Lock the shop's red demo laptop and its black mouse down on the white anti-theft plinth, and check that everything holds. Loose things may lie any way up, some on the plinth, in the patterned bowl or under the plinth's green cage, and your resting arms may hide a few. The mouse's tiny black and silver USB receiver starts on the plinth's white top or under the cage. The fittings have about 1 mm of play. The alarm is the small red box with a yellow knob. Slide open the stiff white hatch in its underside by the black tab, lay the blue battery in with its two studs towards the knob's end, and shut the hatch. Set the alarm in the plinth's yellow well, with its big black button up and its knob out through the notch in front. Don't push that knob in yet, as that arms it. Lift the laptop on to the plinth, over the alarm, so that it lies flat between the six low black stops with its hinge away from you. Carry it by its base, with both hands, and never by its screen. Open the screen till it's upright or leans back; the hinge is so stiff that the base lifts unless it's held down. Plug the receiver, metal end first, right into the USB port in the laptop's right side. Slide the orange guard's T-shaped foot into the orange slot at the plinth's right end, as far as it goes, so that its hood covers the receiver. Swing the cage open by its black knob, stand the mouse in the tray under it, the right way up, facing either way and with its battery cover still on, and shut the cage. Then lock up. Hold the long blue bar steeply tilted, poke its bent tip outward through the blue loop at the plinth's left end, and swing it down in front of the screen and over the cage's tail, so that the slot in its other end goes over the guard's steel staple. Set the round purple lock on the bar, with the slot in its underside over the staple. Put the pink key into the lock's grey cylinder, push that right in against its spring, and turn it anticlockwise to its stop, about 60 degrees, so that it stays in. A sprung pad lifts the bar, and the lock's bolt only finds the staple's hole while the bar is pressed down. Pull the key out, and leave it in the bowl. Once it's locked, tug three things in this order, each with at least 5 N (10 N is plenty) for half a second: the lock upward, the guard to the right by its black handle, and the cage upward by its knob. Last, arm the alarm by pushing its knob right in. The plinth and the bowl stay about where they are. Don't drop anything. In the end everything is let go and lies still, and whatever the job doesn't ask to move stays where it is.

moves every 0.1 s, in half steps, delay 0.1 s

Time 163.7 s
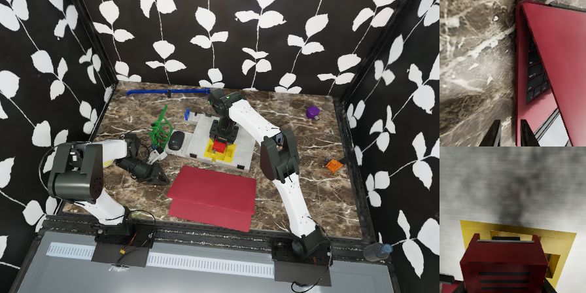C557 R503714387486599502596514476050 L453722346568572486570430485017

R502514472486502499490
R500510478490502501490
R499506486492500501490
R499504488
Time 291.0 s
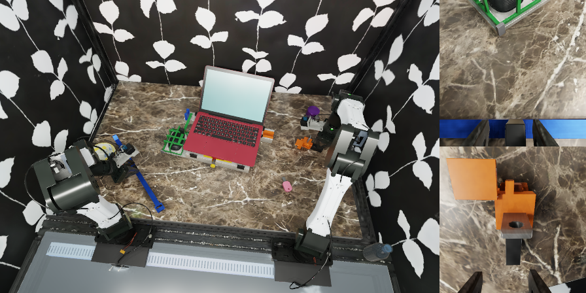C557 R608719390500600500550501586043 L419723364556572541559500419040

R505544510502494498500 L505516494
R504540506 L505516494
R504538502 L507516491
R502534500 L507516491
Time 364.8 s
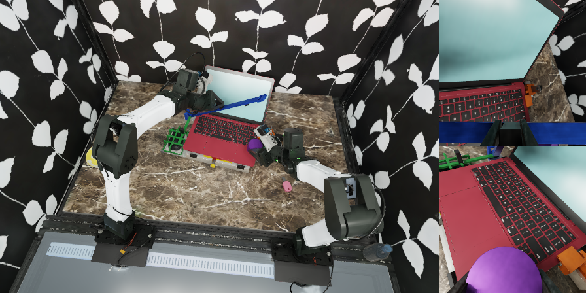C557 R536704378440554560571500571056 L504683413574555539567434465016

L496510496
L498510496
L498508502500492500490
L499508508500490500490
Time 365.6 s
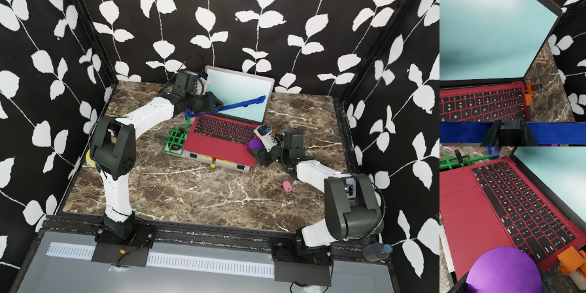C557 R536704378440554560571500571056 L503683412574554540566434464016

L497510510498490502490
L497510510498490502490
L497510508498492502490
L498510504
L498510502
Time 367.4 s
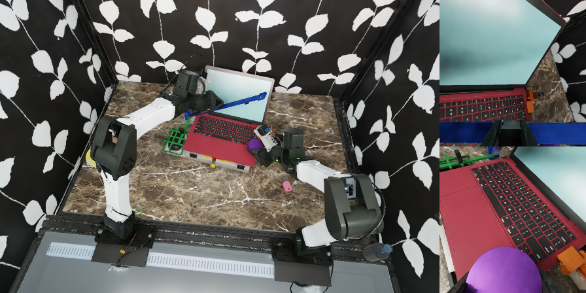C557 R536704378440554560571500571056 L504683415571553547569435469016

L501506540496476500490
L499504538496478500490
L497502536496480500490
L490502529498486500490
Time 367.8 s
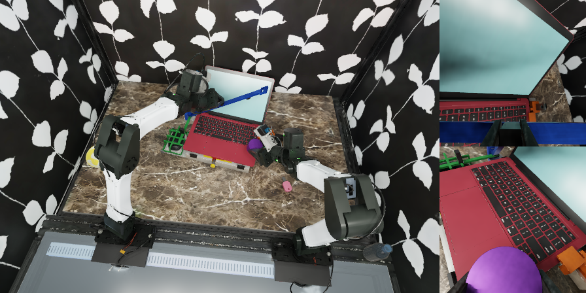C557 R536704378440554560571500571056 L504683419566554553572435476016

L486500525498490498490
L488500519498494498490
L486498519498494498490
L482496520498496496490
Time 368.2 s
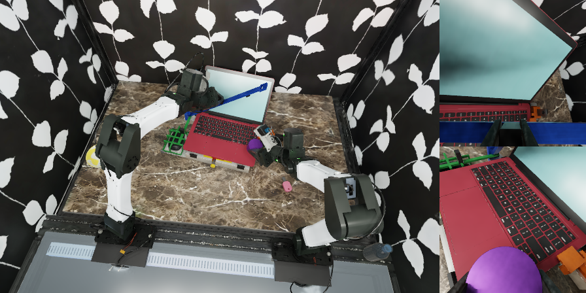C557 R536704378440554560571500571056 L504683420565554554573435478016

L478494520498496496490
L475492518
L481494514
L489496511
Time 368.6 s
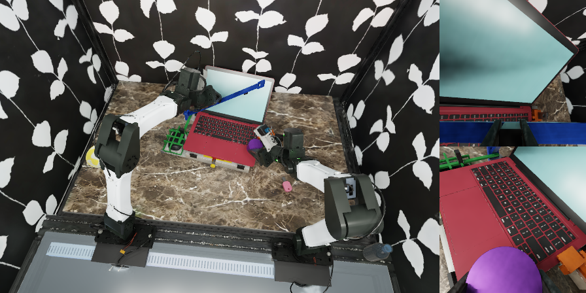C557 R536704378440554560571500571056 L501683422563553556573434481016

L495496506
L496496504
L496496504
L496496504
L496496504
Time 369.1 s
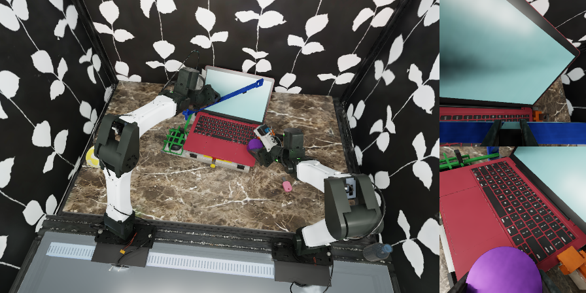C557 R536704378440554560571500571056 L500683423563553556572434481016

L498496504
L502498502
L504498502
L504498502
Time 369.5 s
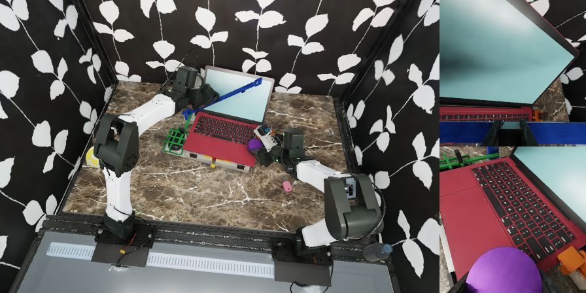C557 R536704378440554560571500571056 L499682423564553555572433482016

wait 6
L500500502502500502490
L496500502502500504490
L506510500505502512490
L514520497506502520490
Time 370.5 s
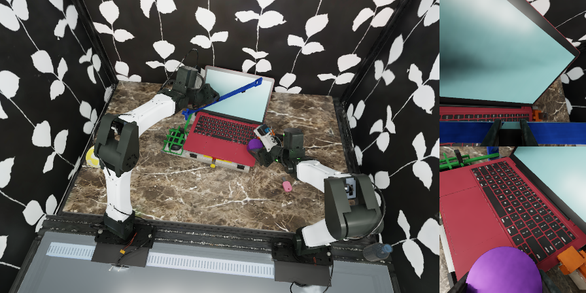C557 R536704378440554560571500571056 L500683423564554555572434481016

L516528497508500525490
L514534499510500527490
L512534499510498527490
L512532501510498527490
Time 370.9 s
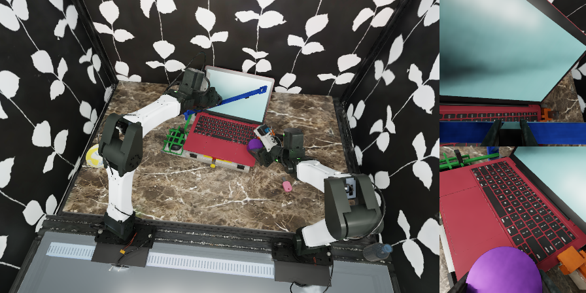C557 R536704378440554560571500571056 L503687422558560555579443478016

L508530503510498525490
L506530503510498523490
L504526504510498521490
L506526505510498519490
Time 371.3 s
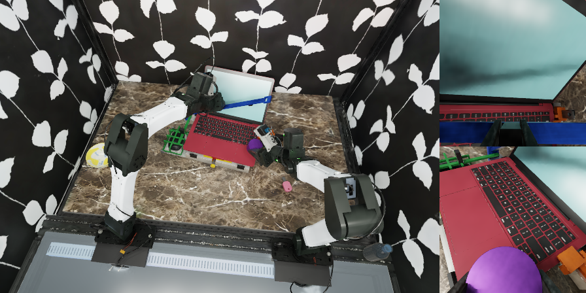C557 R536704378440554560571500571056 L506692420552564557585453476016

L506526505510496519490
L506526505510496519490
L506526505510498519490
L504526506508498519490
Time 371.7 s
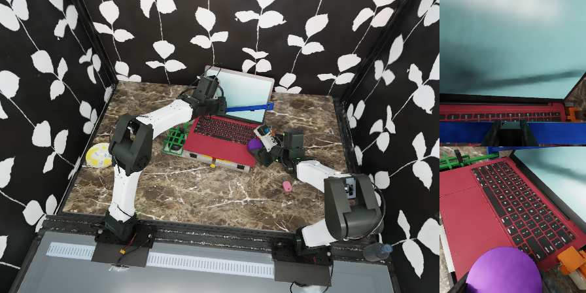C557 R536704378440554560571500571056 L507696420546567559589461475016

L506526505508498519490
L506526505508498519490
L508526503510498519490
L510526503510498519490
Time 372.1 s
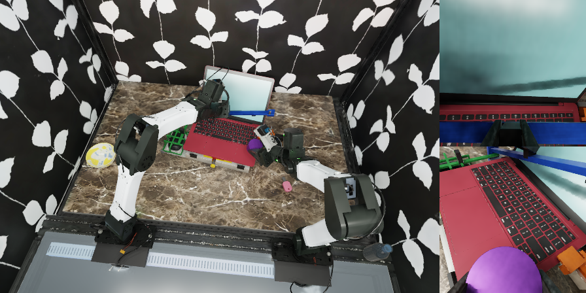C557 R536704378440554560571500571056 L509700420539570560592470474016

L510526503509498517490
L512522503509498515490
L510518503509500513490
L510514503507500511490
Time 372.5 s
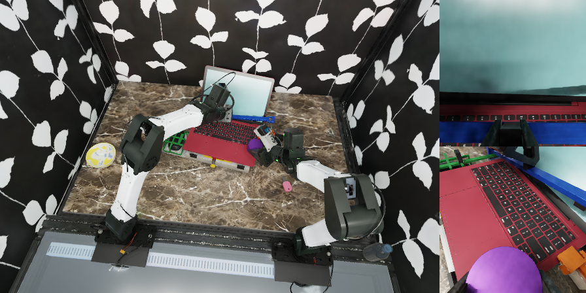C557 R536704378440554560571500571056 L510705419532571562594480474016

L510512503507500511490
L510512503507500509490
L510514503507500509490
L508508503507500507490
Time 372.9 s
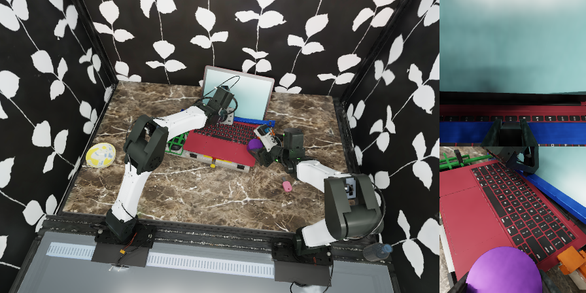C557 R536704378440554560571500571056 L511707419528572563595486473016

L508502503506500503490
L506498503
L506496505
L506496503
